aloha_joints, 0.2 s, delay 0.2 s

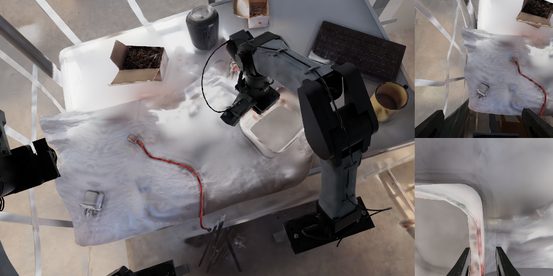R joints 10 117 83 -62 1 -103, 348 -190 36, -9 -4 -99, 91 40 -10, 30. L joints 14 76 98 -85 5 11, 268 300 318, 47 3 -88, 2 -100 -2, 92. Camera 22 0 859, 33 -4 -94, -30 -95 -7
[0.238, 1.325, 1.718, -1.481, 0.087, 0.200, 1.00, 0.178, 2.044, 1.457, -1.084, 0.025, -1.805, 0.33]

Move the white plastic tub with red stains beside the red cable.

[0.238, 1.325, 1.718, -1.481, 0.087, 0.200, 1.00, 0.178, 2.044, 1.457, -1.084, 0.024, -1.805, 0.21]
